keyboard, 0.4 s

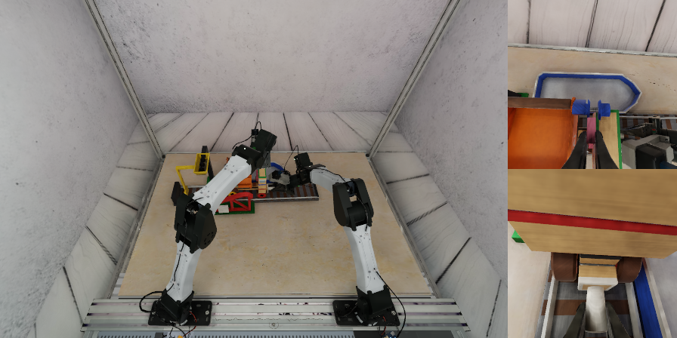R 83 841 613, -82 57 6, -4 -15 99, 17. L 4 657 625, -1 71 70, 100 -4 5, 8. Camera 880, -1 75 66, 100 1 0

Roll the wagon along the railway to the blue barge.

R> d2 f4 k1 e1 l1 x7 L> d1 w1 e1 j1 x2
